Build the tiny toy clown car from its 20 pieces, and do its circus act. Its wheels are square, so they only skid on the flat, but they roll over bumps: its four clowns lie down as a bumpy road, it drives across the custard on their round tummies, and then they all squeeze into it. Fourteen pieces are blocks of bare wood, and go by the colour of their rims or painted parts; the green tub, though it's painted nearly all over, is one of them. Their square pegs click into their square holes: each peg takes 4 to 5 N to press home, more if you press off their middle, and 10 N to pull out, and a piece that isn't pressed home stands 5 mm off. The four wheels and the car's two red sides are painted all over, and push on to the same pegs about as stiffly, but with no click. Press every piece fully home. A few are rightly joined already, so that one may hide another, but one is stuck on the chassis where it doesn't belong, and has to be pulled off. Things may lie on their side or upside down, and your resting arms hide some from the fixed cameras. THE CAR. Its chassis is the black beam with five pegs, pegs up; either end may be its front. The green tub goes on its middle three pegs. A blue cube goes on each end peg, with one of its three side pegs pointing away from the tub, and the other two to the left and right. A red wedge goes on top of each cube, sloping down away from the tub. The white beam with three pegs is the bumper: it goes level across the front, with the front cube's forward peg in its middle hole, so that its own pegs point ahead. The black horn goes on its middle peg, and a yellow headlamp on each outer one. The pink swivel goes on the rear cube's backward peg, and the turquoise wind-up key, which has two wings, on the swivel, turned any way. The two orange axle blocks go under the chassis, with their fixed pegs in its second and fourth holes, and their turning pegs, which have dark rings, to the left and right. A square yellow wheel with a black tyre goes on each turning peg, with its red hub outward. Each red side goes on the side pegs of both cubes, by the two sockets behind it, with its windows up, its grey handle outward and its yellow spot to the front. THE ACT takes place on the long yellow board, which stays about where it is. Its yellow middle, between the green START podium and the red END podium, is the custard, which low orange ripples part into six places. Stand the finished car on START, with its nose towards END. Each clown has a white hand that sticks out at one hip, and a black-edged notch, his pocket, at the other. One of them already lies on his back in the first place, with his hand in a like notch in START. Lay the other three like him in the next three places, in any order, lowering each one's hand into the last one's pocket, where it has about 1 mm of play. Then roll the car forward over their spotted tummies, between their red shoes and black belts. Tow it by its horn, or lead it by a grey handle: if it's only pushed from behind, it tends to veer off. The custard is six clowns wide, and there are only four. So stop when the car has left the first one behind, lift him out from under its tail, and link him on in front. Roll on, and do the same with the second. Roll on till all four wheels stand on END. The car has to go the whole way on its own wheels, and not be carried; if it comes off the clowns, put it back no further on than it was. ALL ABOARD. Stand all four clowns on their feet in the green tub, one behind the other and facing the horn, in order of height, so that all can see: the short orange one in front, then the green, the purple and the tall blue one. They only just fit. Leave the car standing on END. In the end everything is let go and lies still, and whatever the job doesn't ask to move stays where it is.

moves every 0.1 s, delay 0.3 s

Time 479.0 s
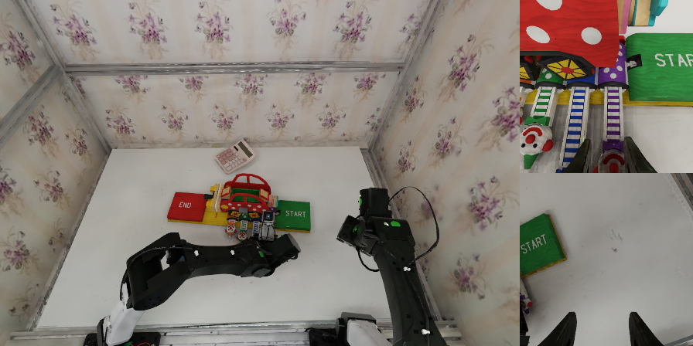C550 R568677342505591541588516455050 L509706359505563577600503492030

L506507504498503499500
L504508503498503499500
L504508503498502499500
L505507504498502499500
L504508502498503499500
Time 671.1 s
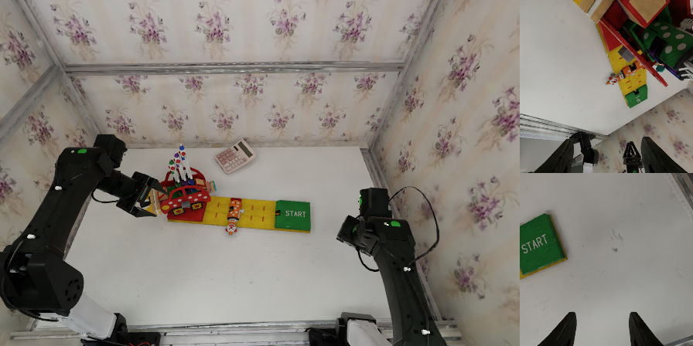C550 R568677342505591541588516455050 L434662358548586516543461581062

L511511497518515519500
L514514503519514518500
L517517508519514518500
L520519512520513517500
L522520516521513516500
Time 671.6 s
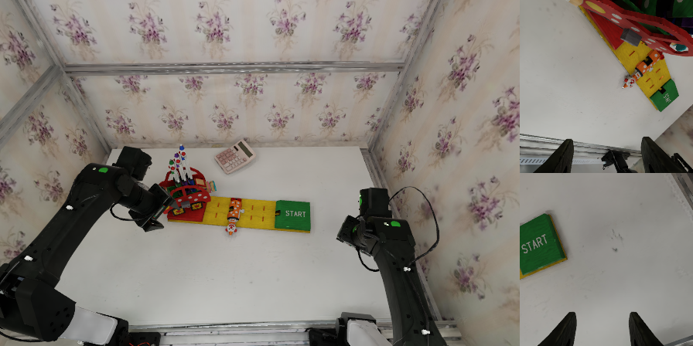C550 R568677342505591541588516455050 L442668352533592520569462562062

L513510517518508512500
L513509519518508511500
L517512521519509512500
L513512517515507510500
L518516515515509511500
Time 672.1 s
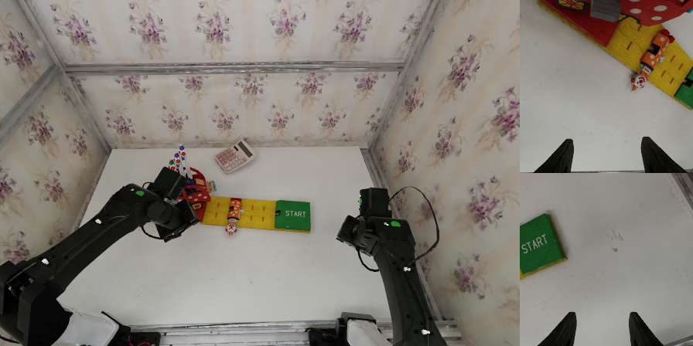C550 R568677342505591541588516455050 L453678351522593530586467539062

L520517518516510512500
L514513517514507511500
L519516516515509512500
L520517518517509512500
L515513516515507510500
